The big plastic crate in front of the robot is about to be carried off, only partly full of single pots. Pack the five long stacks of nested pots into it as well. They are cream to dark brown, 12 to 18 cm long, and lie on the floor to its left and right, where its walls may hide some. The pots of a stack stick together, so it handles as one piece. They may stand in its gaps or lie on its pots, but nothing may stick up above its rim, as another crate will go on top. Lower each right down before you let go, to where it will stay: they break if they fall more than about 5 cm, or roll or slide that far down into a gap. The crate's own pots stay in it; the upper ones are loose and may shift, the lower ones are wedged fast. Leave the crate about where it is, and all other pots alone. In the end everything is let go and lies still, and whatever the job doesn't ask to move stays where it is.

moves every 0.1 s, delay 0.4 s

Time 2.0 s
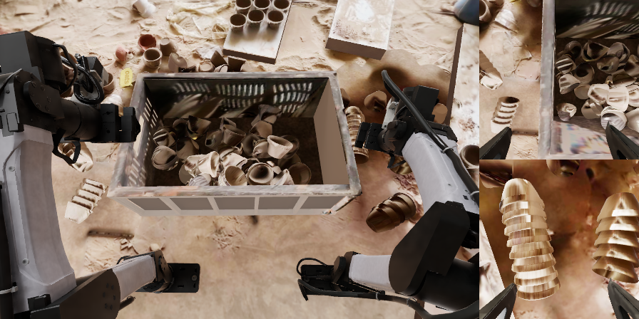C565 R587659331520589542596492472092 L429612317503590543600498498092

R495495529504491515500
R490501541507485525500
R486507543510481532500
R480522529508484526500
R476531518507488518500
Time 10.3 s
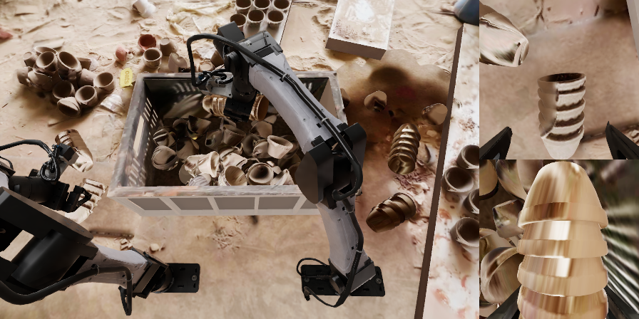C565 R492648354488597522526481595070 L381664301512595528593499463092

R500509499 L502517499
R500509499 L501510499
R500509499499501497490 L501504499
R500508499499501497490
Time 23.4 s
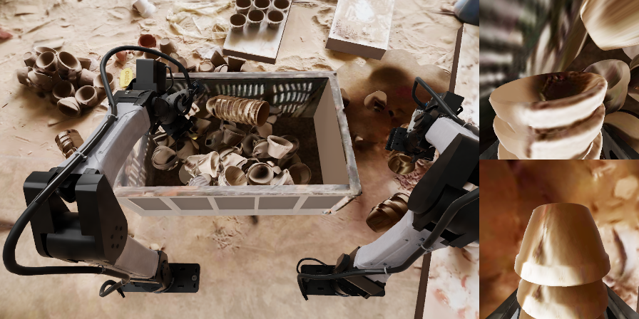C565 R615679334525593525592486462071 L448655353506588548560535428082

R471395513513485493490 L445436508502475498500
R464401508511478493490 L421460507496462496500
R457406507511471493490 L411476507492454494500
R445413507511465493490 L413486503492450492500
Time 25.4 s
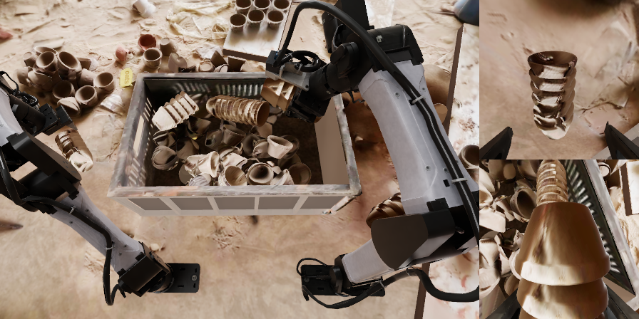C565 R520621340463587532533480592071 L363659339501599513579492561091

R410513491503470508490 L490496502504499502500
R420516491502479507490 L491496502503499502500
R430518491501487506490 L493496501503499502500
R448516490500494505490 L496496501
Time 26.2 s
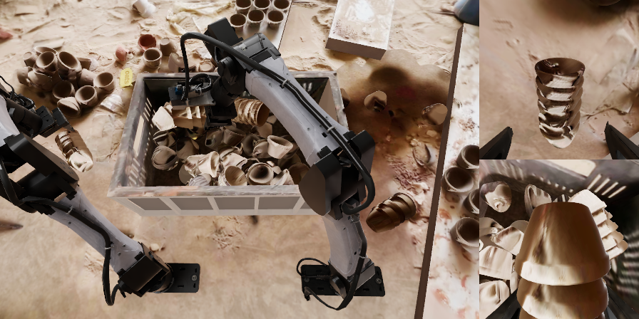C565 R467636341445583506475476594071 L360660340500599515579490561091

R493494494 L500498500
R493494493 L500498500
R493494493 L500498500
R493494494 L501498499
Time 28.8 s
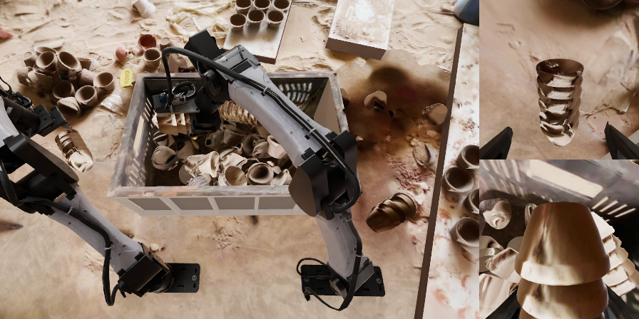C565 R459638339443582504475478594071 L360658340500599516579490561091

R500537502495498494490 L508546500493501495500
R501532501498499496490 L507543500494501496500
R504530499498499496490 L507536500495501497500
R507529496497499495490 L508530499495501497500
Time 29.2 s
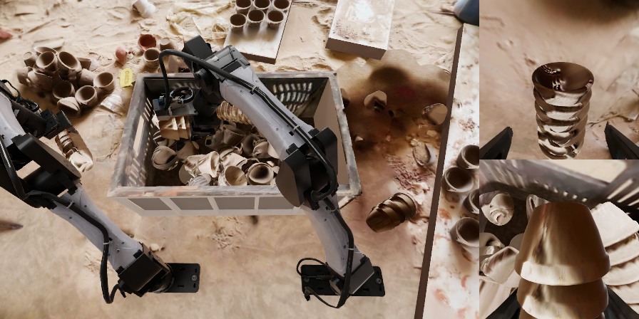C565 R458649339450586495472490595071 L359668341505599510578490561091

R506521498498500496490 L508525499495501497500
R505512500500500497490 L507521500496501497500
R504508500 L506519501496501498500
R504508501 L506520501496501498500
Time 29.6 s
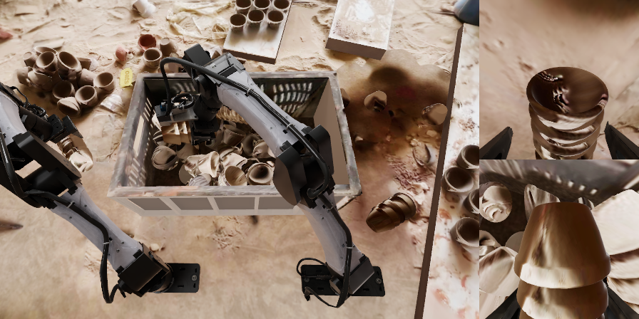C565 R458654339451587493471491595071 L359673340506599509578489562091

R504508501 L506519501496501498500
R504508501500500497490 L506516500496501498500
R504508501 L503509500
R504508501 L500502500
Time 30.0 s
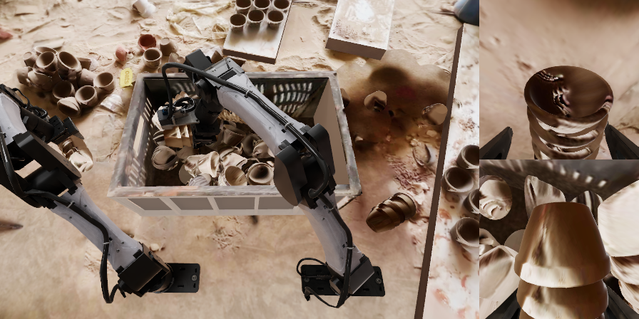C565 R458656339451587493471492595071 L359675340507599509578489562091

R504507501
R504507501
R504507501
R504507501
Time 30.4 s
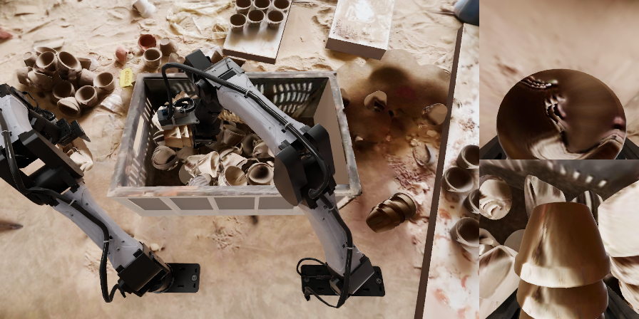C565 R458656339451587493471492595071 L361679341509599506579489561091

R503507501
R503506501 L499498501
R503506501 L499498501
R502506501 L499498501
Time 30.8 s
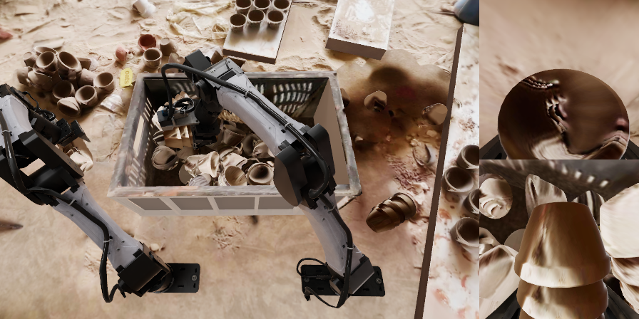C565 R458656338452587493470491595071 L361679341509599505579490561091

R502505500 L500498500
R501505500 L499498501
R501505500
R501505500
R501505500
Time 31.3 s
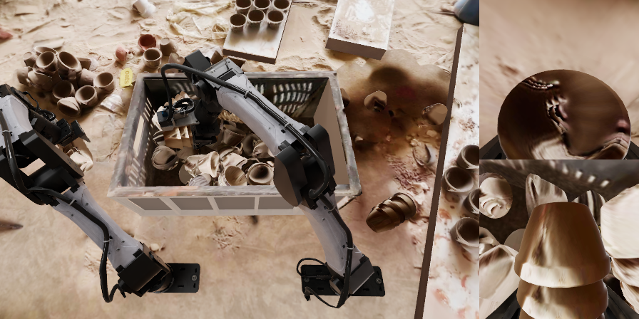C565 R458656338452587493470491595071 L361679341509599505579490561091

R501505500
R501505500
R501504500499500499514 L500500500500500500460
R500504500499500499509 L500500500500500500460
R500504501499500499507 L500500499500500500460
R497498500 L500500499500500500460
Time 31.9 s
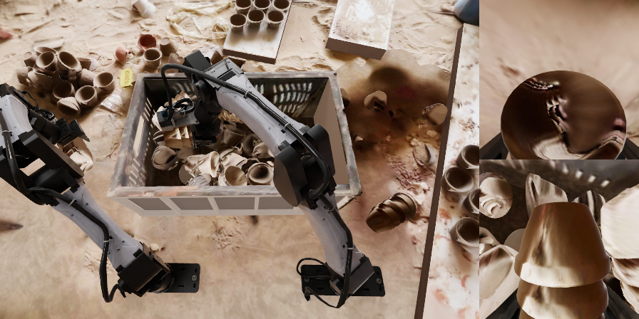C565 R458656338452587493469491595071 L361679341508599506579490561091

R496493500500500503500 L500500498500500500460
R496490501501500504500
R495472501502500505507 L505479497501500501490
R494454502503500506507 L510458497503500502490
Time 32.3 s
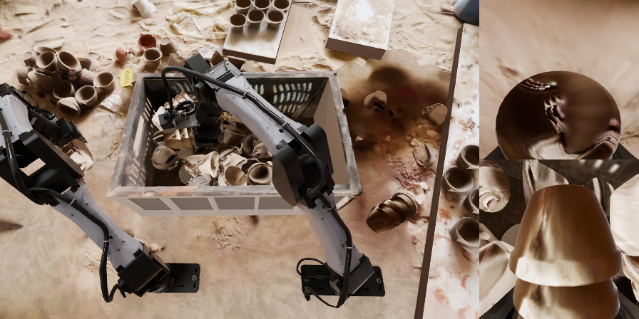C565 R459660338456589492470493595080 L361679341509599506579490561071

R496427501508500510509 L517434497505500504490
R500416498512500513506 L522410501508500506490
R525428486504510505500 L530398500511500508490
R547429478499520500500 L536398499513500509490
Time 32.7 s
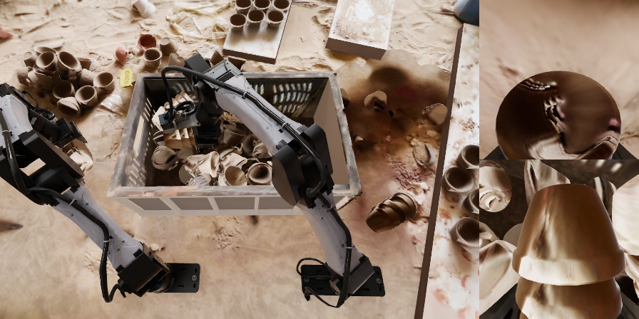C565 R460657338456589492470494595084 L361679341509599505579490561071

R565437474498532498500 L545403495514500509490
R573452474498539496500 L553412489514499508490
R576467475498545496500 L560424488514499506490
R577476477498549496500 L566431486514499505490
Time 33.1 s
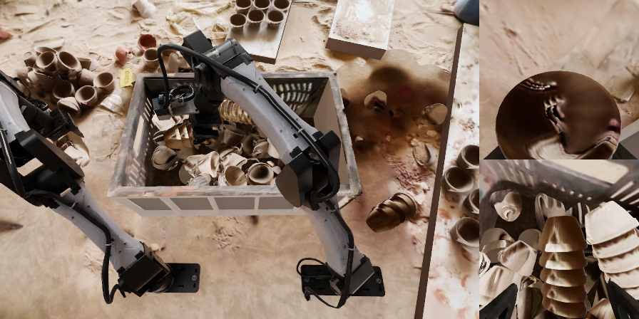C565 R463639336451587497474489596090 L369660338508600505579491561071

R576485478498553497500 L572441486514512504490
R575491480498554497500 L576448485513524505490
R574494481498555497500 L576460486513537505490
R573496482498556498500 L574469487512545504490
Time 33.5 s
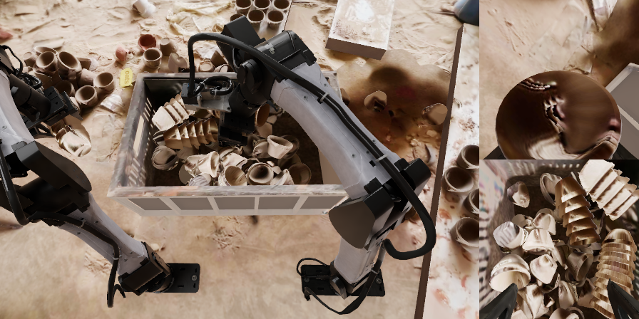C565 R490624324458590513516493598091 L388632334500598518581490558071

R572498481497556498500 L570478488511551502490
R572498480497556498500 L568484490511553501490
R571498481498555499500 L567491488510555498490
R570498480498555499500 L568495486510556496490
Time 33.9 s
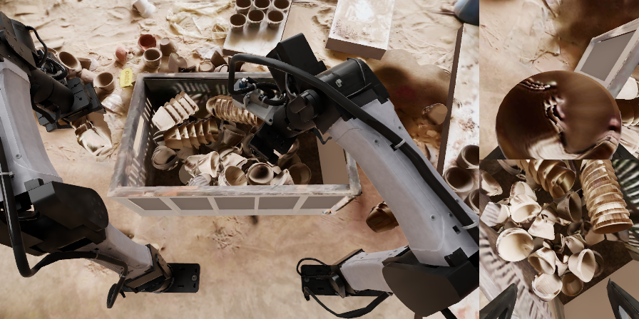C565 R510622317471592527558495581091 L410621330501597526593490536071

R570498479499555500500 L566507482507557493490
R570498478499554500500 L566516479504557491490
R571502476499553501500 L554531479504551490490
R572506475499552501500 L543540480505546489490
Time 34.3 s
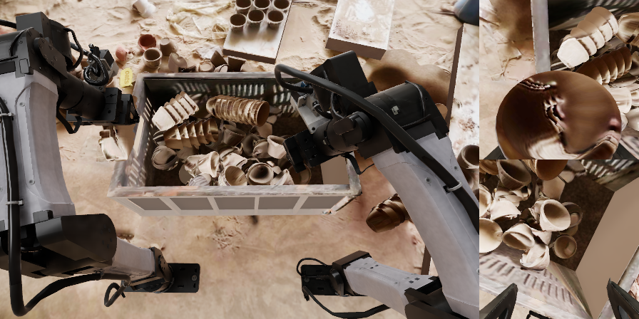C565 R536622307493595531595497532091 L433620326517595526597489478071

R571517474499550501500 L527538484506533490490
R569526473498548501500 L520532487506524491490
R563539476499543501500 L514512492507515493490
R557548478500540501500 L512498495507509494490
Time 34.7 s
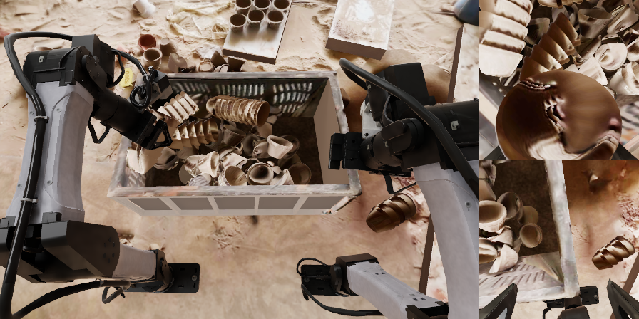C565 R556623300507596527598499481091 L447630321532594511576481438071

R544556481499533501500 L511489499507506495490
R534559483498527502500 L510489500507504495490
R522552487498517501500 L510489500506503495490
R515545490497509501500 L510489500506503495490
